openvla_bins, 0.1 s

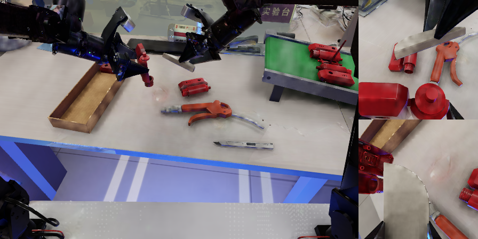R 22 -146 601, -68 43 60, 62 -11 78, 39. L -96 -143 592, 80 12 58, 37 67 -64, 68. Camera 491, -2 -69 -73

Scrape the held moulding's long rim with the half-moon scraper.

128 151 127 141 128 113 0 128 128 128 128 128 128 80
